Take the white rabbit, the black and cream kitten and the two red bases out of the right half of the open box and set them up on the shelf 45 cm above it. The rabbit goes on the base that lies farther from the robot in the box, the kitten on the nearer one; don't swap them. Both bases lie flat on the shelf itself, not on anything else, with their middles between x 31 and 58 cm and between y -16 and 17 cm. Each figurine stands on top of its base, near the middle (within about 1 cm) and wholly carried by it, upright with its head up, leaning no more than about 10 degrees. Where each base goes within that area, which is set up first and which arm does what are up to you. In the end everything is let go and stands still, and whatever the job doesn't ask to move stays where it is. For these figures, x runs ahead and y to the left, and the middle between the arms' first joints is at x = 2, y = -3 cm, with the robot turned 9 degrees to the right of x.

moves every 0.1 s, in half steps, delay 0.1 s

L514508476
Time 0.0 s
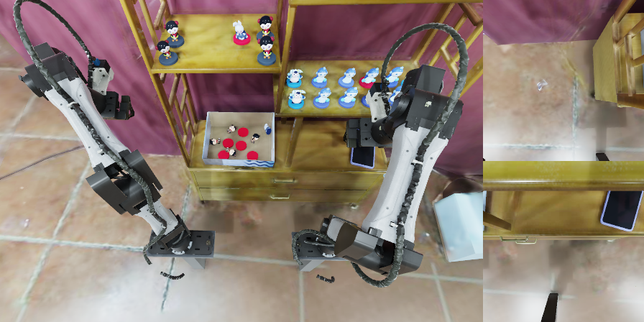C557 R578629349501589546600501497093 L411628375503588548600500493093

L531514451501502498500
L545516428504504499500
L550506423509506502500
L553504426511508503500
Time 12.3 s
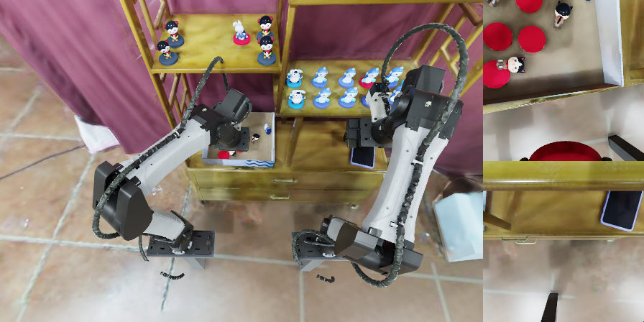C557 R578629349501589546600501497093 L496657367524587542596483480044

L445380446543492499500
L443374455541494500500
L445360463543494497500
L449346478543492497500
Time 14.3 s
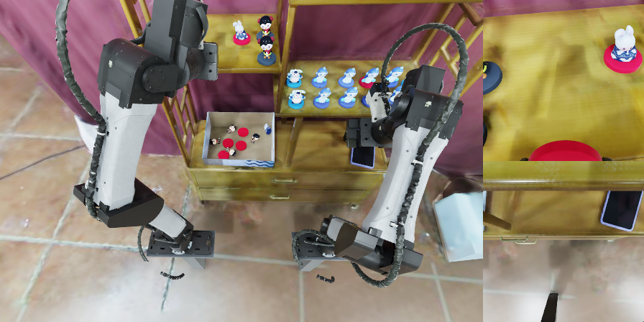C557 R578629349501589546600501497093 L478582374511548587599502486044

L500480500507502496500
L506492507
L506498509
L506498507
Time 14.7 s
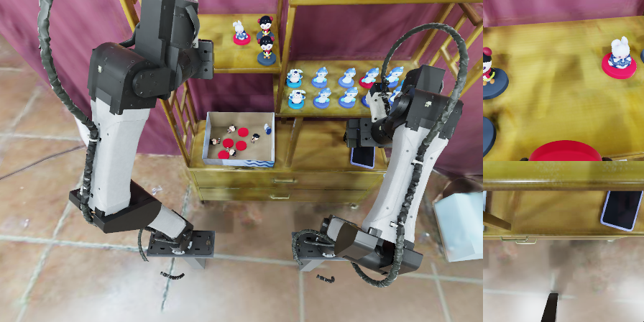C557 R578629349501589546600501497093 L477579373513544589599501485044

L503500505
hold
hold
hold
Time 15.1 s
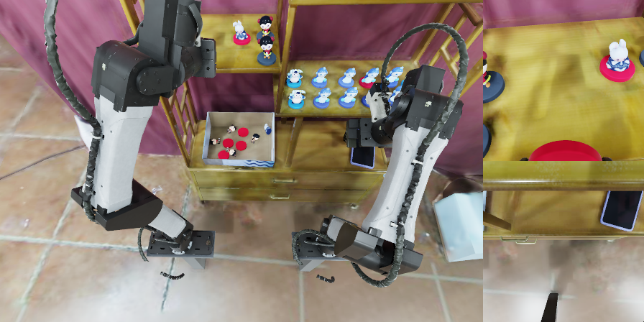C557 R578629349501589546600501497093 L478579374513544589599501485044

hold
hold
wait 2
L499506521496490499500
L499512544494482500500
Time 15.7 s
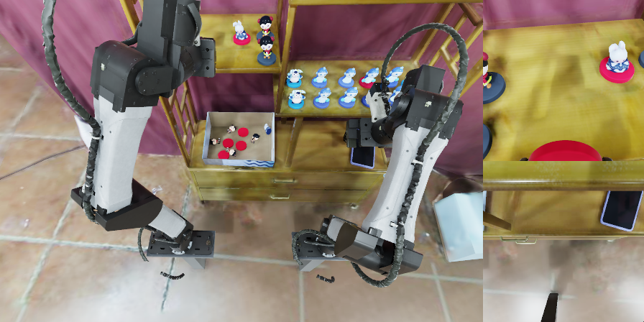C557 R578629349501589546600501497093 L478578374513544589599501485044

L500524562490474501500
L497538567486470504500
L493530543490476503500
L486526524494484502500
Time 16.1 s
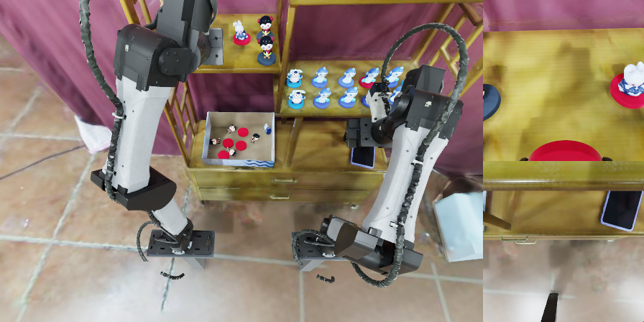C557 R578629349501589546600501497093 L480580383506546588600500493044

L482522511498488501500
L484528508500490500500
L489524507504494499500
L493512504505494497500
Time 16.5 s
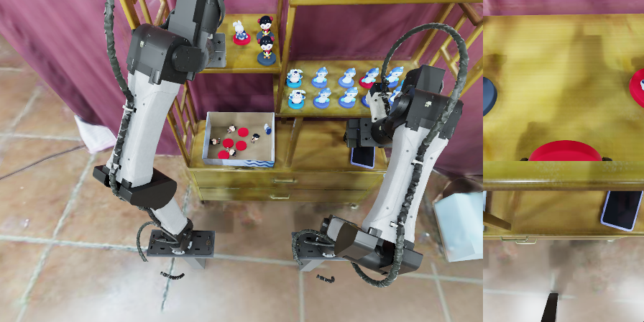C557 R578629349501589546600501497093 L479586387500550586600502499044

L493516506
L495522512
L495526514
L496526509
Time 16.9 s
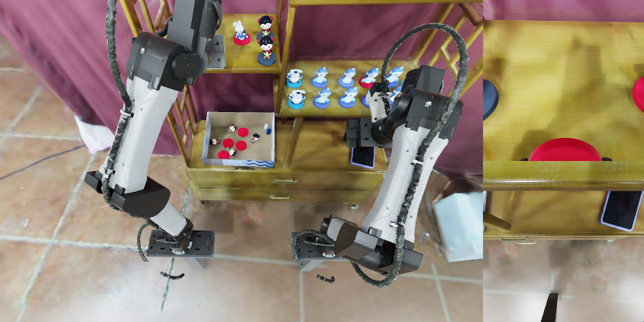C557 R578629349501589546600501497093 L478587388500547588600499500044

L499526511495498503500
L499528513493500504500
L498528515493500504500
L499528513493500504500
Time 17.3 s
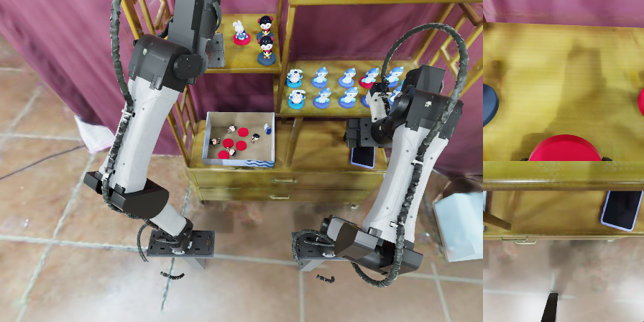C557 R578629349501589546600501497093 L478587390499546589600498501044

L503526510493502506500
L503526505493502506500
L503524503491502506515
L502524501493502504515
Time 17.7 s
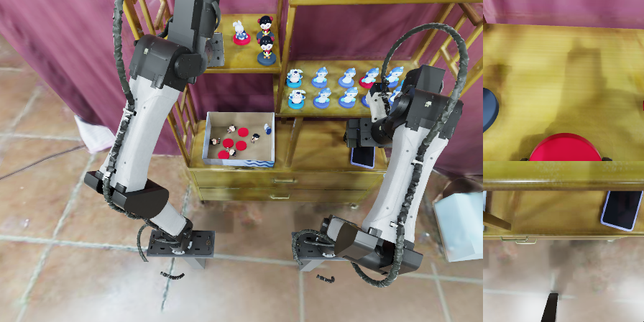C557 R578629349501589546600501497093 L477588391499546589600499502047

L502522501493502504509
L502518501493500504500
L499506498
hold
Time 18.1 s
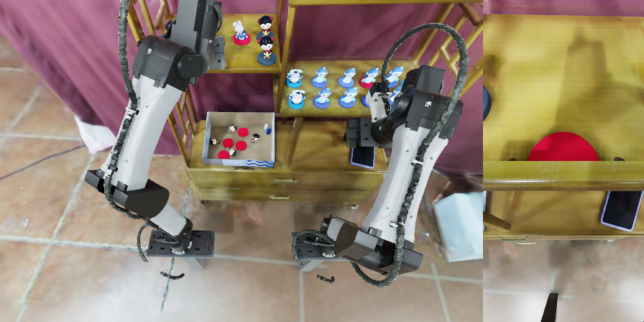C557 R578629349501589546600501497093 L478590391499548588600500501058

hold
hold
hold
hold
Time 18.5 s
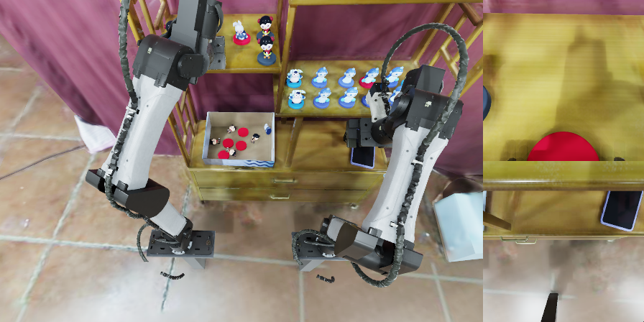C557 R578629349501589546600501497093 L478591391499549587600501501058

L504480474
L508462452502500499500
L513456431505502497500
L513466416507502496500
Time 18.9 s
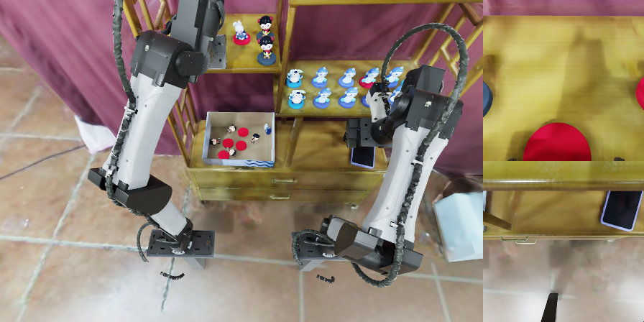C557 R578629349501589546600501497093 L480587388501549587600501499058

L508480413507500496500
L497482435507496496500
L488492437509492494500
L489508433509492494500
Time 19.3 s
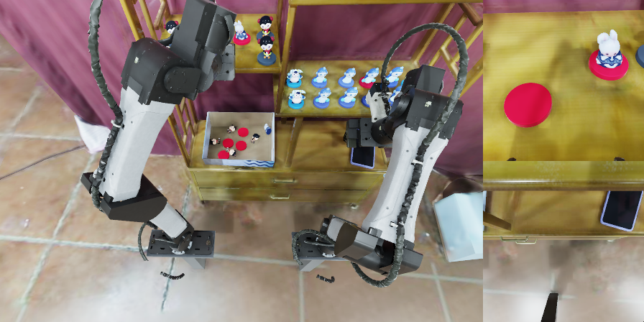C557 R578629349501589546600501497093 L485584376507547588600500492058

L493514434507492494500
L486532446504488493500
L476550465502480493500
L476574473499478498500
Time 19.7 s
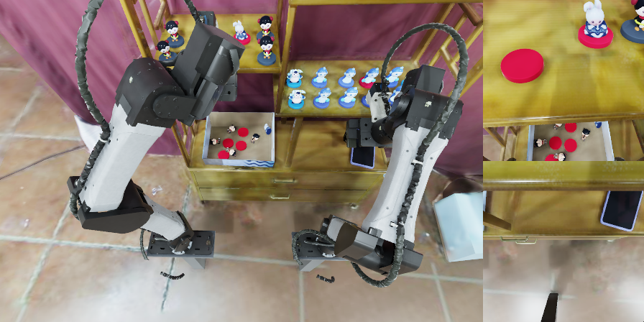C557 R578629349501589546600501497093 L486588364508546588600499492058

L485548483503482495500
L485548491503482495500
L481556499502480493500
L481574499499480496500
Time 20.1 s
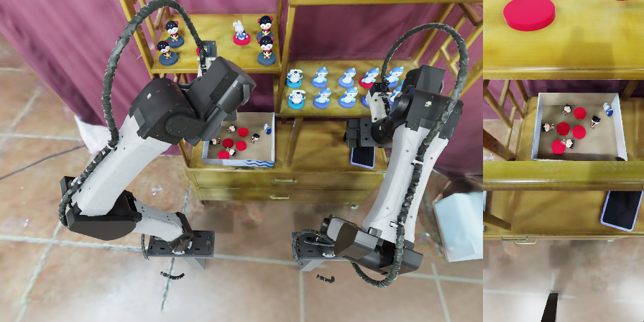C557 R578629349501589546600501497093 L484600361500549587600501499058

L487550499502484493500
L491548504504484493500
L489556507502484493500
L486574508501482496500
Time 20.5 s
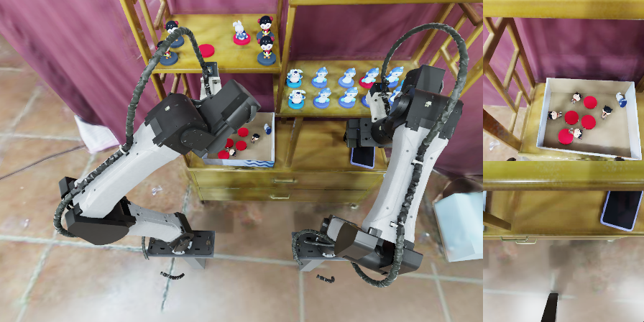C557 R578629349501589546600501497093 L483612361494553585600503505058

L489552507502486493500
L491552513502484491500
L490556517500482492500
L487574520496482493500
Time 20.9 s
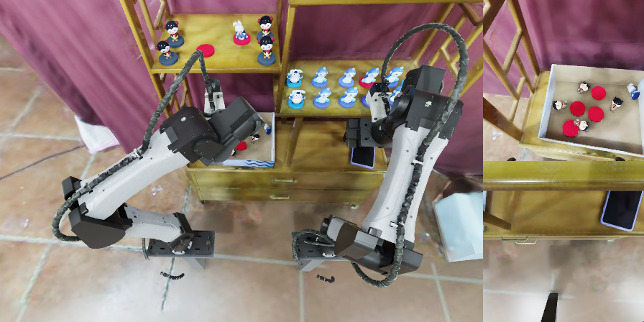C557 R578629349501589546600501497093 L482622361489555583599505509058

L491558515497486495500
L497560519496488493500
L500564525494486491500
L500584531490484494500
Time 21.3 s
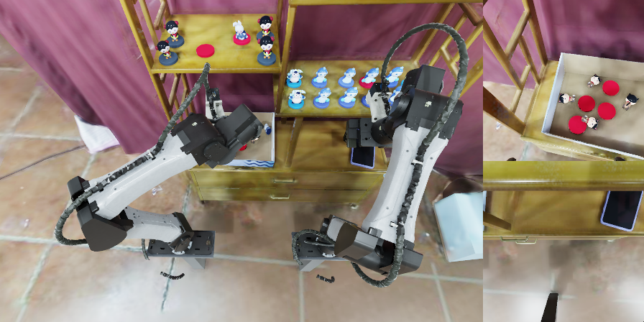C557 R578629349501589546600501497093 L480633364482558579598506518058

L502566524492488494500
L506564530492490494505
L503564536490488492505
L501578545486484495500
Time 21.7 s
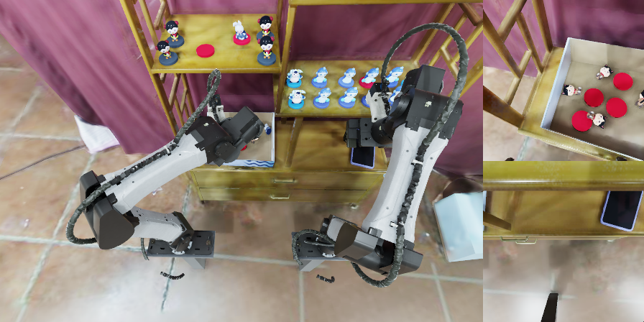C557 R578629349501589546600501497093 L479643368477563575597507524060

L505566534489490497500
L505564534490492494500
L502562541490490494500
L498572550486488495500
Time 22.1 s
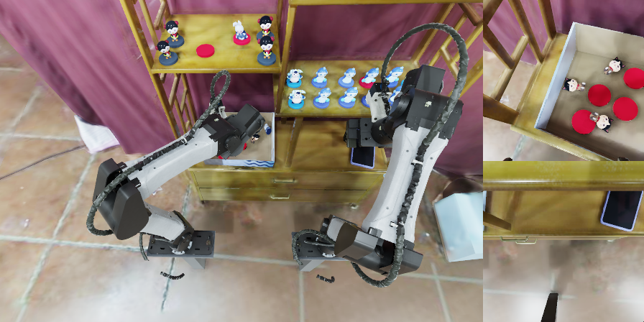C557 R578629349501589546600501497093 L479654375472568567595509531062

L502562539489492497500
L506558540491494496500
L507558544493492496500
L504570555489490497500
